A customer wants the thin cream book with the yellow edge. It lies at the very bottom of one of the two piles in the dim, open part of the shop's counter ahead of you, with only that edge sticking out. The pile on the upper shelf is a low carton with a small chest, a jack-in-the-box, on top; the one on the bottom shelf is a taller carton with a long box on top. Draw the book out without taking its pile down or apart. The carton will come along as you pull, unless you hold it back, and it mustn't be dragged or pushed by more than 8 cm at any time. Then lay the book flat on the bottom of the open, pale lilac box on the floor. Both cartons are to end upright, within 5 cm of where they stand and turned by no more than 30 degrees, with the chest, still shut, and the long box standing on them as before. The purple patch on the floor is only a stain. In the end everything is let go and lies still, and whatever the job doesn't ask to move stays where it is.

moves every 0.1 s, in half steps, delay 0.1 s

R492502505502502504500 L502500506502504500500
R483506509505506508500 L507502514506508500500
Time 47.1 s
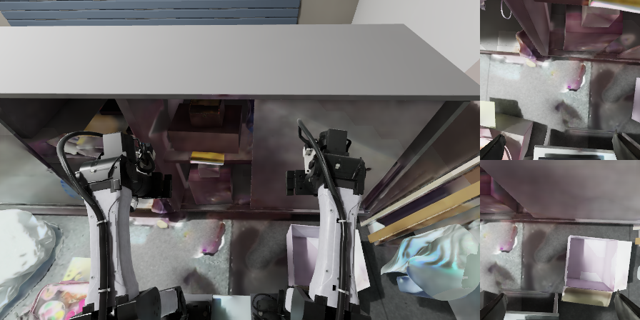C550 R546638338500589546600502498092 L435639341499589546600500503092

R461514519511512517500 L514504529512520501489
R442516524518518527500 L523504544520530501489
R425516523523524536495 L534502550524540500487
R420516524523528542495 L542502549524546498492
R418518524521530547495 L546498549526550498488
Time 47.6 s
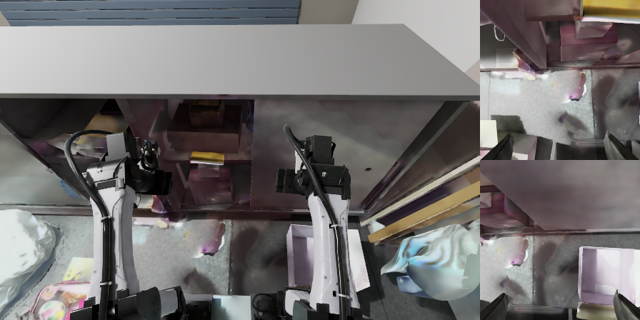C550 R538642344494583556599512493089 L436642348503584554600502491076

R418522526520532549500 L548496551528550498491
R420524524518534549500 L550498553528552498487
R424524524517534547500 L550500553526552498491
R429522523517536547495 L552504552526554498488
R436524525517538545495 L552508554524554498491
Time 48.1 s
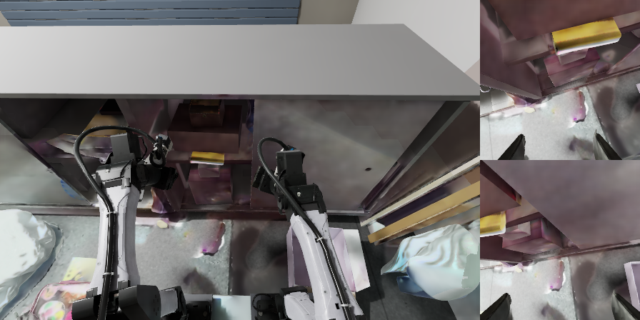C550 R520647352482569571591540485085 L442642360518574565594507465055

R440524524517538545495 L552506552524554498487
R442524526517538543500 L552504552526552498491
R444524526517538543500 L552502552528554498488
R446526528517538543500 L554502550528554498492
R448534532513538543495 L554504550528554498488
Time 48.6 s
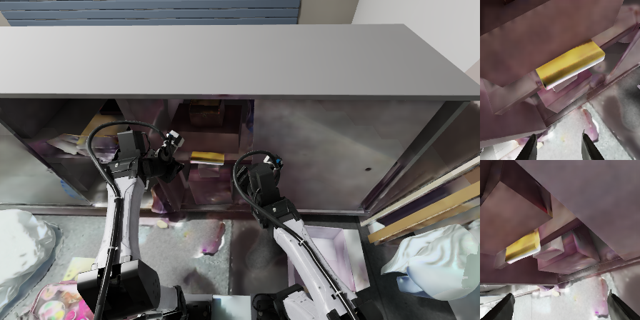C550 R503651359478549584573565481079 L448644371536564568580515442035

R450542532511538541495 L554502548528554498491
R448540532513538541500 L554498548528554498487
R450538532515538539500 L552490550530554498491
R452538532515538539495 L550476555536552497489
R452538532515538539495 L548464555540552497493
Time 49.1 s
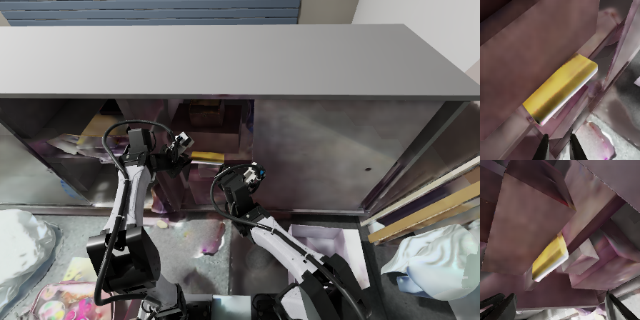C550 R488656367481531593549585482074 L455651381555557561561522424014

R452538530517536539500 L543462541536544497500
R452538530517536537500 L536462529530536498500
R454534529517534537500 L529460516524524498500
R456520529517532535500 L523460510520516497500
R466498527516528531500 L519464507516512497500
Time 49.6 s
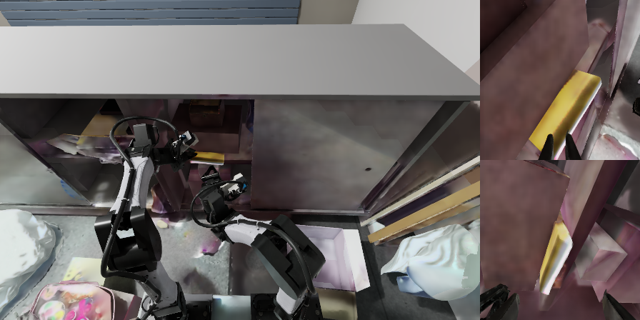C550 R474665373493516598526596486071 L459651387566550556546531417009

R472490522516524527494 L517466507514510497500
R473488518516520525494 L515466507512510497500
R473492516514516521500 L515468507512508497500
R477496512511514517500 L512474505510506497500
R479494512509512517500 L508486501504504498500
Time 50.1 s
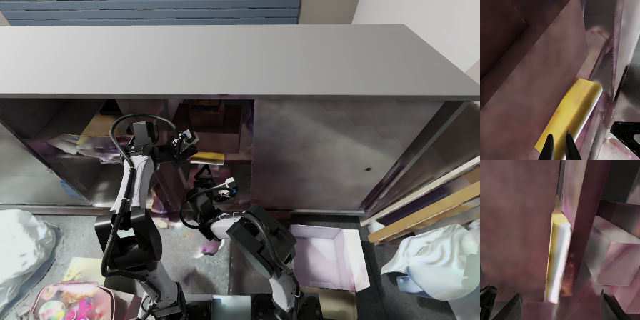C550 R468667377503507600512599493066 L461648388568547556543535417009

R483492509507510516500 L504492502
R480490507507508516500 L500494502
R480490507509508515500
R476492508509506513500 L500506500
R480496505507506512500 L500506498
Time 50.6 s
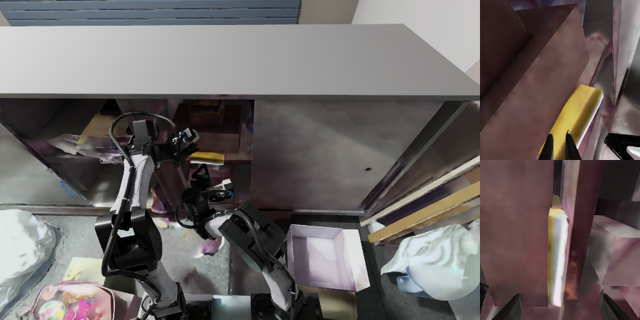C550 R466668379508504600505600496065 L462646388570545556542537417009

R486494503505504510500 L500504498
R490488503505502508500 L500504498
R490486503505502508500
R490486503505502508500
R490488503505502508500
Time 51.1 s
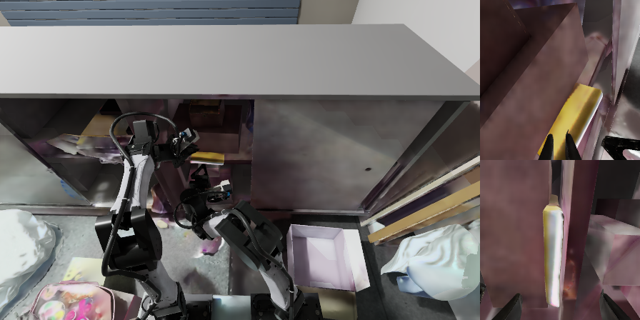C550 R465668379509503600504600497065 L462646388570546555542536417009

R492492501502500506500
R494498500
hold
hold
hold
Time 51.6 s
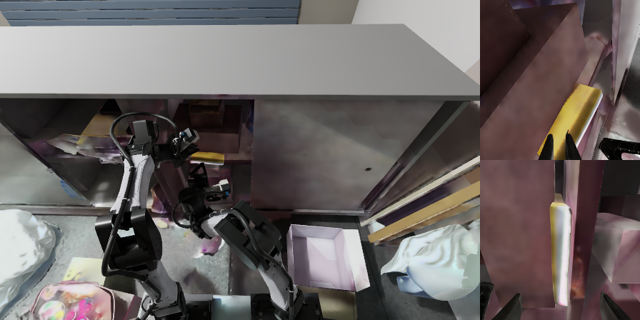C550 R464667379510501600500600499065 L462646388570546555542536417009

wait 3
R502504506 L500504500
R503506512 L502506500500500498500
R506510528500502498500 L506508498502500498500
R511512541 L510512497502502496500
R514510549 L514514493
R520508557500502500500 L515508491502502494500
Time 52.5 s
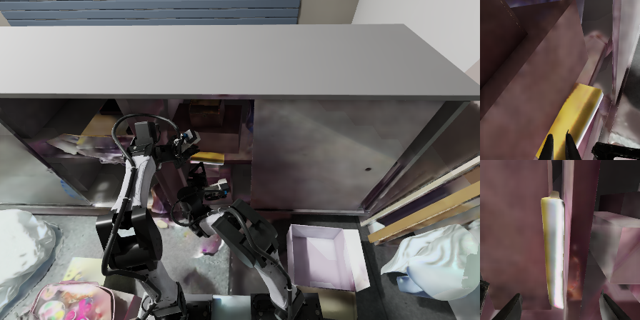C550 R463668382510501599500600499065 L462648389570545555542537417009

R514500559 L515504491503502492500
R508496558 L517500487503500492500
R505496548 L517492485503502492500
R507496538 L515484483503502492500
R506500524500498498460 L511478485504502494500
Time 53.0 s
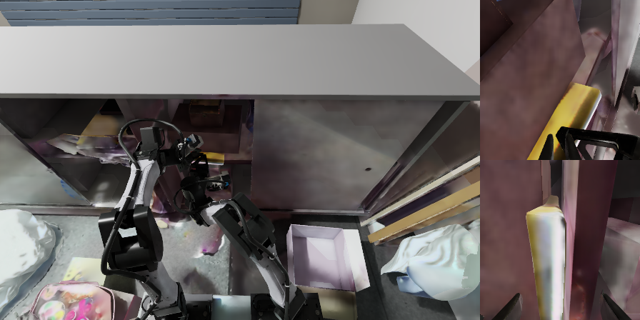C550 R464668392512501599500600499065 L465652389571544555542537417009

R507502516500498498460 L509478485504502494500
R509502511500498498460 L507478485504502496500
R509502511500498498473 L507478485504502496500
R509504511498498498477 L507478487504502496500
R509504511498498498477 L505480490504502496500
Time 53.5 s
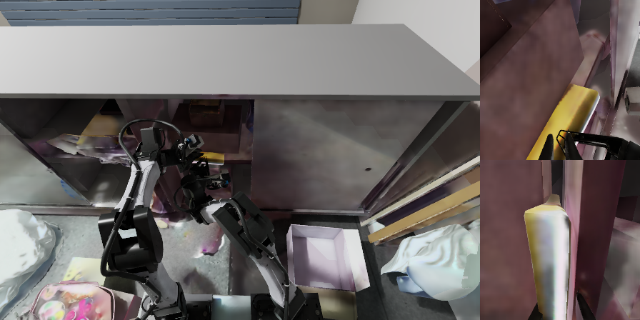C550 R464668393512501599500600499023 L465652388571543555542537417009

R509504511500498498477 L504488494
R507498508 L502500496
R506492506496498498490 L500506498
R505492490 L500508498
R504488472 L498506498
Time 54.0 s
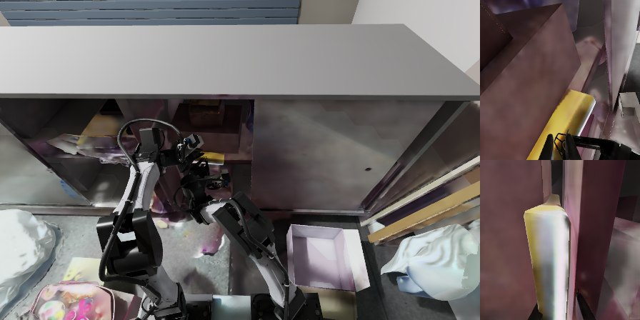C550 R464668393512501599499600499023 L466650387573541555542537417009

R503492460 L498506498
R502494446 L498504498
R502496440 L498506498
R497496432 L498506498
R495494428 L498508500
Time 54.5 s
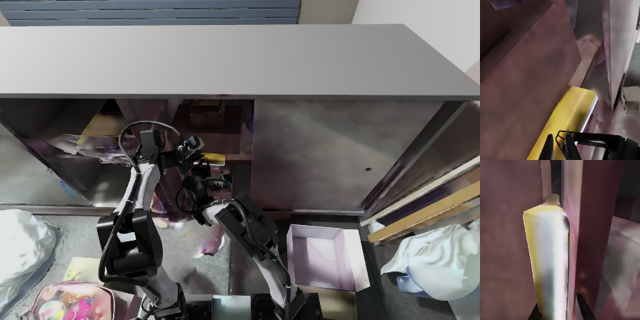C550 R465668391510502600499600498023 L466652386573541555542536417009

R493496426 L498510502
R491494428 L499512508
R489494433 L499514512
R490492439 L499516520
R490492443 L500522528
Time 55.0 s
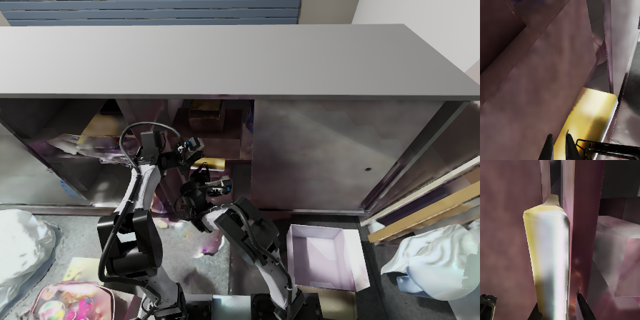C550 R465668385511502599499600498024 L466652387573540556542538418009

R490492449 L501526540
R491492453 L500528550
R491492457 L498514554
R491492457 L496506556
R491492459 L496502562502496504500
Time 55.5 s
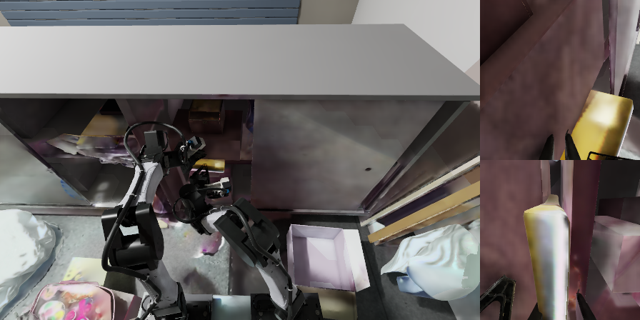C550 R465668383512502599499600498024 L467655390575540553541535416008

R491492463 L493500565505494508500
R491494465 L489494563505492510500
R492494467 L485492563505490512500
R492494467 L480492560503488512500
R491494465 L478498556501486512500
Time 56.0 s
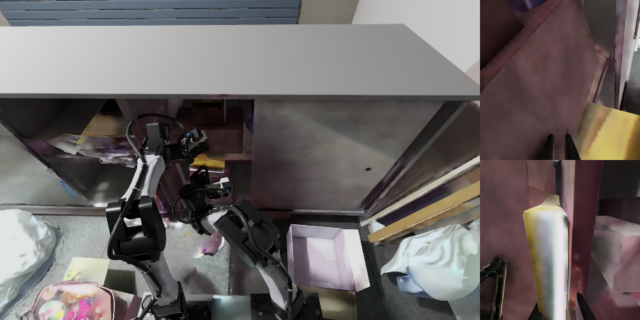C550 R465667383512502599499600498024 L470649395578536551539536415008

R491494453 L477514548495486510500
R490494439 L477524540493486511500
R493492430 L477530536493488511500
R497492424500498496490 L477534536493488511500
R507488403500496496490 L476540534493488511500
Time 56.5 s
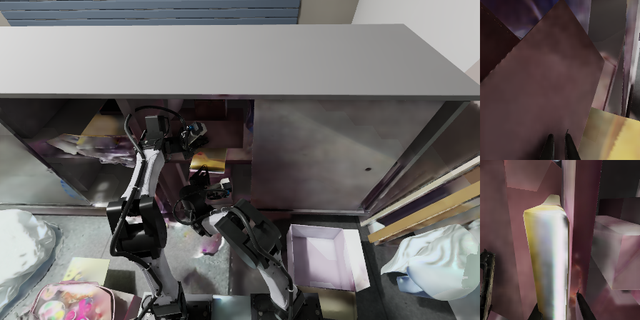C550 R465667381511502599499600498023 L470644398577536553539538416008

R500500500500500500490 L500500500500500500500
R500500500500500500490 L500500500
R489498513
L500504502
hold
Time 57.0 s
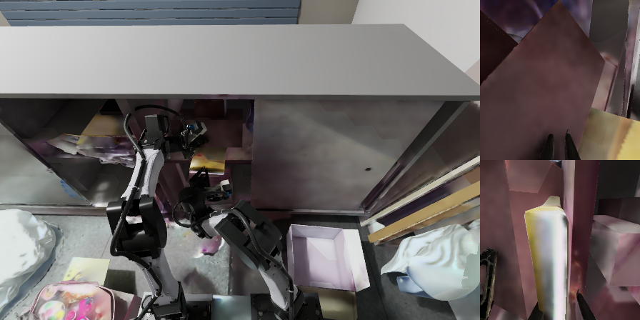C550 R465667380511502599499600498023 L470644398577536553540538416008

L500504502
L498504502
R498498502500498498514 L496502506
R498496502502498496510 L495500508
R498496504502498496508 L493496515
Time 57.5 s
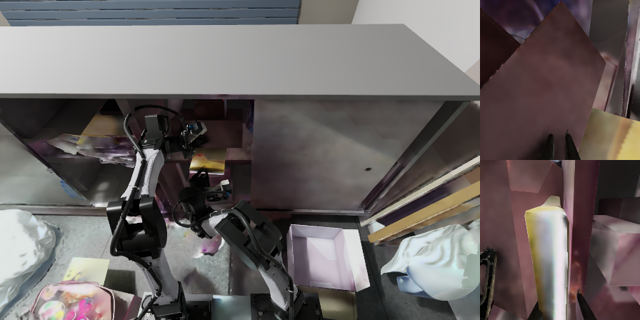C550 R465667380511502599499600498029 L470644398577536553539538416008

R498496506 L491494519
R500496504500502498494 L490490525
R502494502500502500494 L488496529
R502496498500502500469 L486504529
R502496498500502500472 L486506529
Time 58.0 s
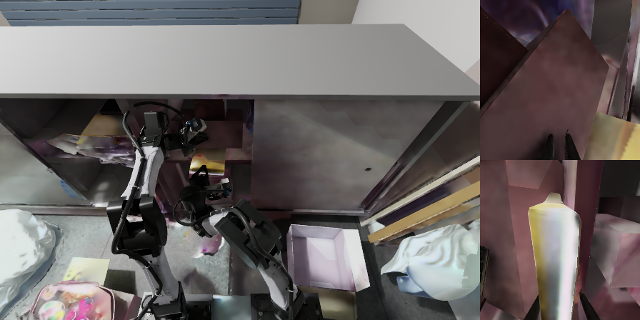C550 R465667381510502600500600498026 L470641399577536553539538416008

R502494496500502500477 L486508523
R502494494502502500477 L487510521
R501494486500502500477 L487510521
R500494476 L489510519
R499494462 L489510519
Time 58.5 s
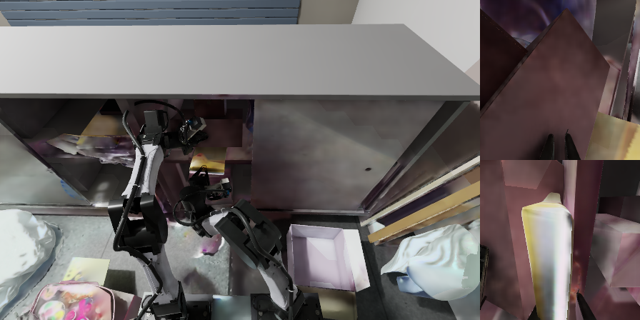C550 R465667381509502600500600498024 L470641400577536552539538416008

R500492450 L489510519
R504492440 L489512517
R509488437500500500490 L491514513
R523486426500498500490 L493518509
R532482411502496500490 L493518509
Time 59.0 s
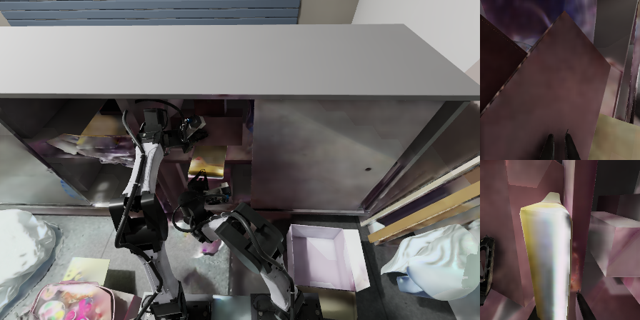C550 R464667375508502600501600498024 L470640401579534552538539416008

R535482401502494500490 L492518507496496502500
R537480399502494502490 L492518507496496502500
R537478405502494502490 L492518507496496502500
R548478410500496504490 L492520507496496504500
R556480414498498504490 L492522505496496504500
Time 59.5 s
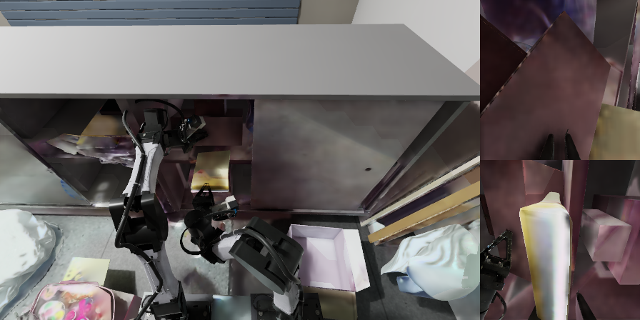C550 R470666358501503600503600497023 L470640401579534551538539416008

R562484415496500506490 L492524503496496502500
R573492433489504509490 L492528499496496502500
R586502448481506509490 L492534495496496502500
R587500460481508517490 L491540491494494502500
R584500472482508523490 L491542489494494504500
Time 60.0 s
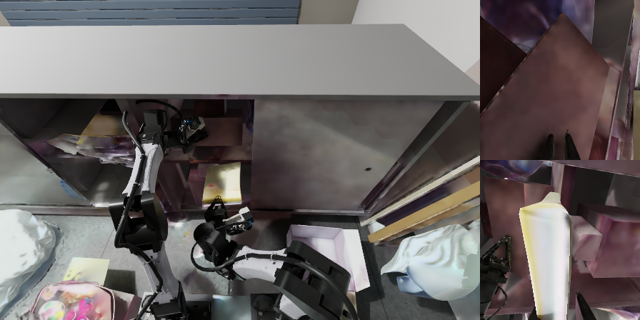C550 R482666345500515599510598485023 L470640400580533551537540416008

R587514486478508522490 L491544489494492504500
R581520490475506520490 L489542491494492506500
R577522488475504520490 L489544489492492507500
R573526489473504520490 L489544489494490506500
R567524489475502518490 L489544491494490506500
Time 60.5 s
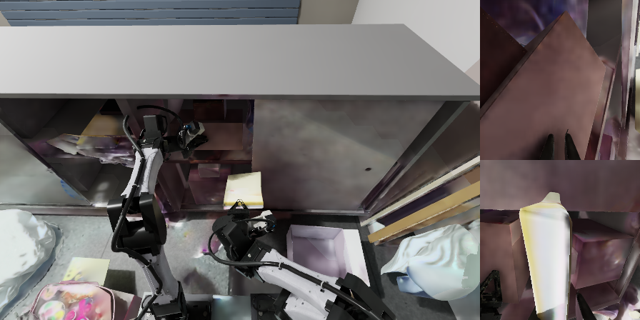C550 R500669343505535594505594465023 L470644398581532550537538415008

R566524491473502516490 L487542491495490508500
R566522491473500514490 L487540491497490508500
R560516494475500514490 L485538493499490508500
R554506496479498514490 L485534493499490508500
R556504498479496512490 L487530493501490510500
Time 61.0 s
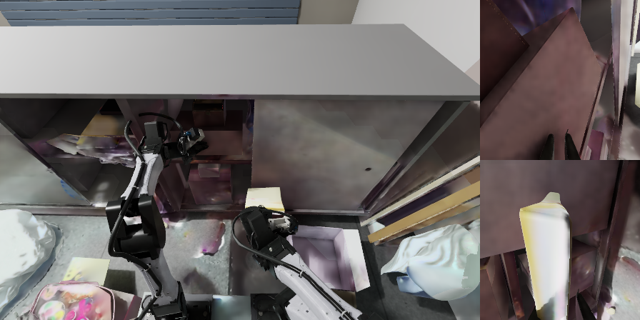C550 R518678341509557582497582443023 L470649394581532548537536414008

R552502498483494509490 L487526493503490510500
R548510497488490507490 L485520493505490512500
R548518493492488505490 L485512491505490512500
R551528488494488502490 L483502489509490511500
R531530486494488500490 L483488493511490511500
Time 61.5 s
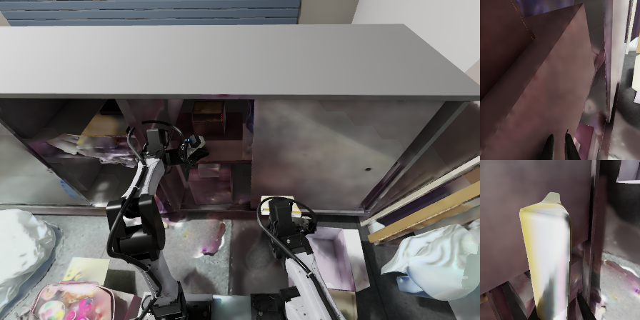C550 R533682341508568573490573432023 L469656392581535547537531413008

R529542484492488499490 L477476486515492509500
R539546483494490498490 L470476476513492509500
R557560480490494499490 L463474467511492509500
R535550481492490499490 L466476470509492507500
R533548484492488499490 L473474462508496503500
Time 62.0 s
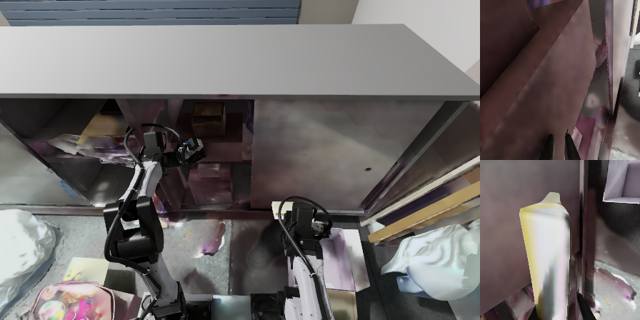C550 R545689338507572569489569429023 L466657391578536551539535415008

R539552483492488499490 L478474451506500502500
R555558482492492499490 L472472444
R531548482492490499490 L477470454508500499500
R529546482492488499490 L487470461510502499500
R539546483494490498490 L499472462506504498500
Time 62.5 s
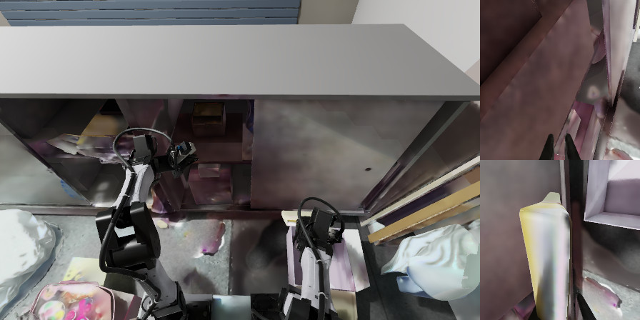C550 R556698336506577564488564424023 L459657386576538553540536416008

R555558480492492499490 L501472460506506498500
R531544484494490498490 L501470464506504498500
R527540486494490498490 L504468470508504497500
R531534490496490498490 L508470473508504495500
R539536489496494498490 L508472473506504496500
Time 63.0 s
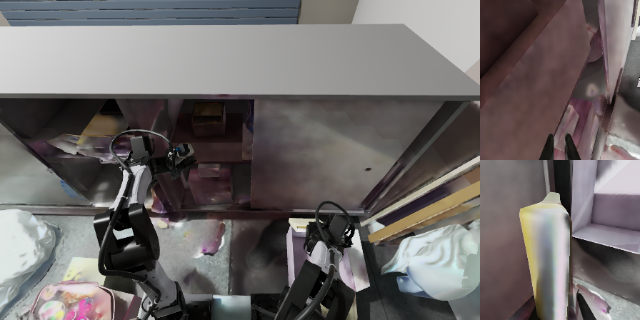C550 R566707333505581558488558420023 L458657384575539553540537416008

R538522497498492496490 L508472473506504496500
R534508506502492494490 L508472473506504496500
R531502510503494492490 L506474477506504496500
R525500508503494492490 L505484486
R521500507504496494490 L502498494
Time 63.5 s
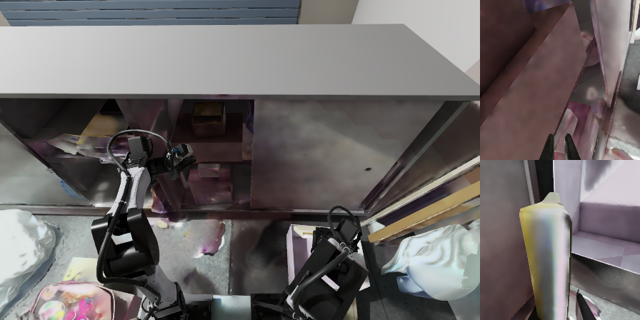C550 R572714330503584554488554417023 L459653382577536553539539417008

R523498506504496494490 L500504498
R521498509504496496490 L500504500
R521498509504496496490 L498504502
R521498509504498496490
R515496509504498494490
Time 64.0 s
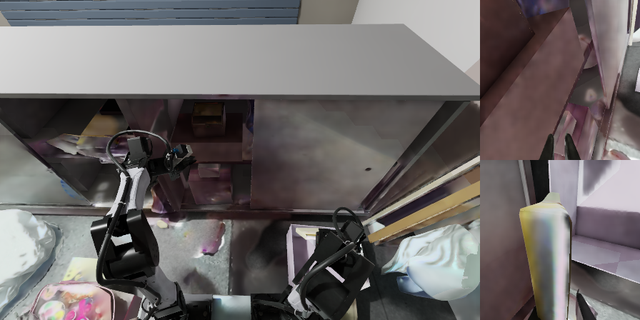C550 R575716330502585553488553416023 L459653381578536552539538416008

R511492509506498494490
R509490509506498496490
R507492508
R505492508
R505490508
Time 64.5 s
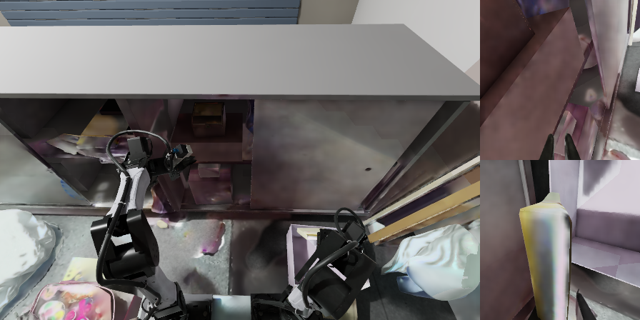C550 R576717330503585553489553416023 L459653381578536552539538416008

R505492508
R504492506
R502494504
R502494502
R502496502
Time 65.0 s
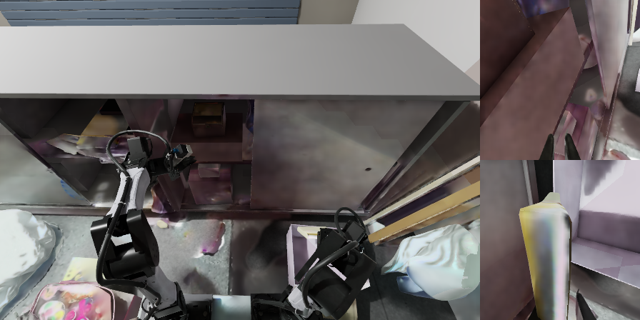C550 R577716331503584554490554417023 L459653381578536552539538416008

R502496502
R502496502
R502496502
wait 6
R502528498502502498490
R502556496
R489594481498502504490
